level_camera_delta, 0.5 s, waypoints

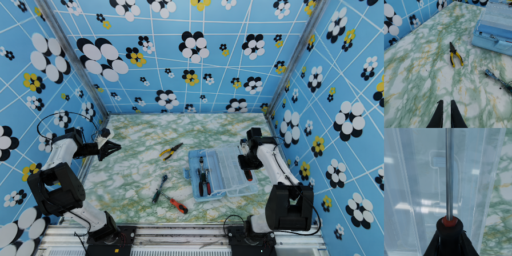R 257 776 382, -1 100 10, 99 0 11, 24. L -365 706 458, 75 51 42, 50 -2 -87, 11. Camera 901, -1 77 63, 100 1 0

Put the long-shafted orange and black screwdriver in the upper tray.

R498495500503500501476 L500500500499500501499
